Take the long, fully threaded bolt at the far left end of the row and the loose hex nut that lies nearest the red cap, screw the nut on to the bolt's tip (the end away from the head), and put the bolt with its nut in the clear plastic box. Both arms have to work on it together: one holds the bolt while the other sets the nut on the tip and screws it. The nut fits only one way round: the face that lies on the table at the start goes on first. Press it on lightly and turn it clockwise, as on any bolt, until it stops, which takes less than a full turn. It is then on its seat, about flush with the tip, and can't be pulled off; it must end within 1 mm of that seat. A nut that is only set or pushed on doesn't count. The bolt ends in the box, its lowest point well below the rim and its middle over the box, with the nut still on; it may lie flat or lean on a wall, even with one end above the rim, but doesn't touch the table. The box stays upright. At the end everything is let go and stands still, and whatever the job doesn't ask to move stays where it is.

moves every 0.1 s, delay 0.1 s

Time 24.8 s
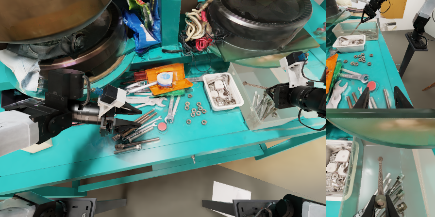C562 R588612329488571569598499517016 L483603298595531504505499400037

R502542473482500499490
R501542473482500499490
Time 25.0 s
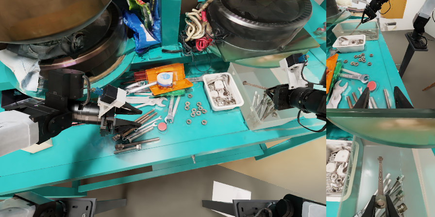C562 R588612329488570570598499518016 L483603298595531504505499400037

R501541473482500499490
R501541473482500499490
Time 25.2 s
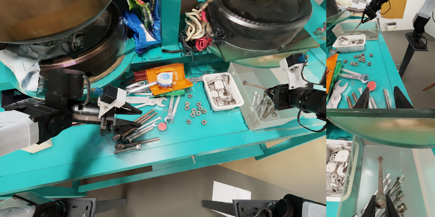C562 R588612329488570570598498518016 L483603298595531504505499400037

R501540473482501499490
R501540473481501500490
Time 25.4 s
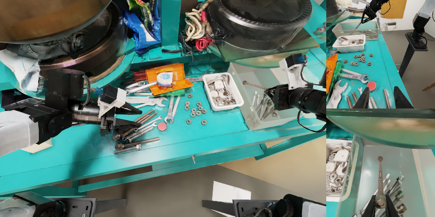C562 R588612329488570571598498519016 L483603298595531504505499400037

R501540473481501500490
R501540473481501500490
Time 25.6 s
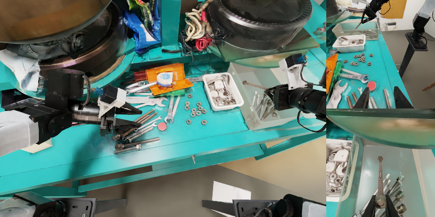C562 R588612329488570571598498519016 L483603298595531504505499400037

R500539472481502500490
R500539472481502500490
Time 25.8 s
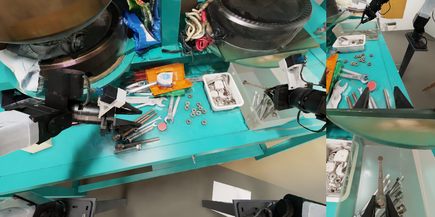C562 R588613330488570571598497519016 L483603298595531504505499400037

R501539472481502500490
R500537472482502500490
R500537472482502500490
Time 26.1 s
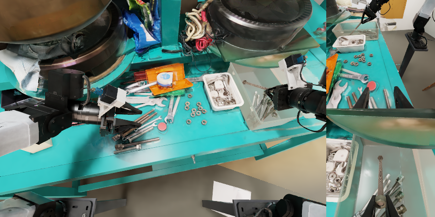C562 R588613330488570570598498519016 L483603298595531504505499400037

R500536472482502500490
R500533474483502500490
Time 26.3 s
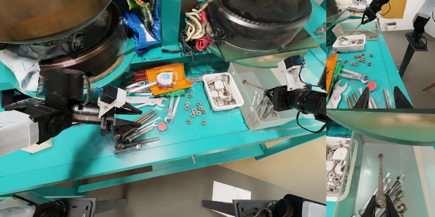C562 R588614329488571570598498519016 L483603298595531504505499400037

R500532474483501500490
R500531475483501500490
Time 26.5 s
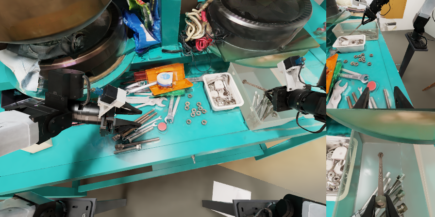C562 R588614329488571569598498519016 L483603298595531504505499400037

R500531475484501500490
R499529476484502501490
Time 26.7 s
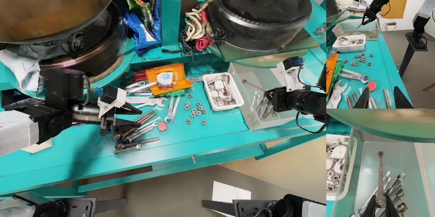C562 R588615329488572569598498519016 L483603298595531504505499400037

R499527476485502501490
R499525477486501501490
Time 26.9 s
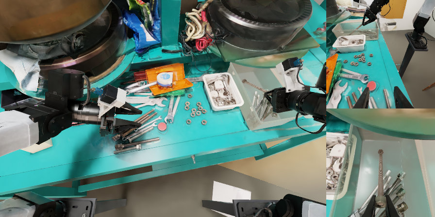C562 R588616328489573568598498519016 L483603298595531504505499400037

R499524478486501501490
R499523478487501501490
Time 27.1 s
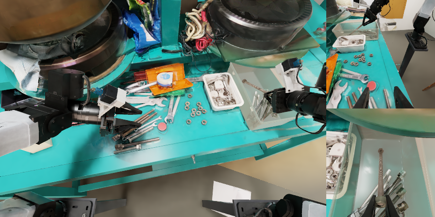C562 R589617328489573567598498519016 L483603298595531504505499400037

R498521479488501501490
R498519481489501501490
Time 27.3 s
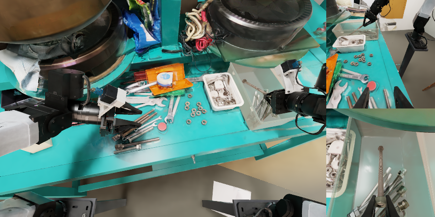C562 R589618327489575565598498518016 L483603298595531504505499400037

R498514485491501501490
R497509488493500501490
